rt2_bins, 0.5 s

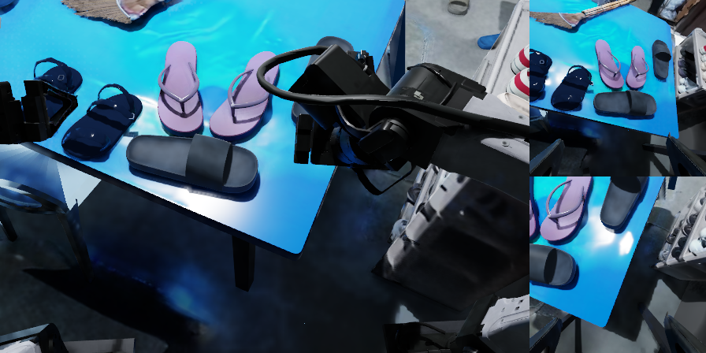R 273 -111 211, 53 -3 -85, -9 -100 -2, 92. L 286 281 302, 68 -39 -62, -27 -92 29, 92. Camera -76 36 729, 50 -6 -86, -6 -100 4

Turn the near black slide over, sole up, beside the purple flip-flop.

0 131 167 111 130 122 123 0 129 116 127 113 114 119 0
